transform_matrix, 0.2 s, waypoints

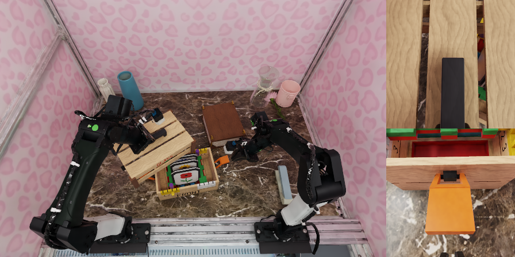R 264 -141 110, -11 61 -78, 99 17 0, 7. L 255 176 293, 37 -41 -83, -82 -57 -8, 16. Camera -136 20 940, 55 1 -83, -1 -100 -2
right matrix: -0.132 0.986 -0.106 0.264 0.772 0.169 0.613 -0.141 0.622 -0.001 -0.783 0.110; gripper: 0.007
left matrix: 0.442 -0.818 0.367 0.255 -0.710 -0.569 -0.414 0.176 0.548 -0.077 -0.833 0.293; gripper: 0.016

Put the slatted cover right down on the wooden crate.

right matrix: -0.140 0.984 -0.111 0.265 0.774 0.179 0.607 -0.141 0.617 -0.001 -0.787 0.110
left matrix: 0.401 -0.869 0.289 0.231 -0.713 -0.494 -0.497 0.128 0.575 -0.006 -0.818 0.301; gripper: 0.000
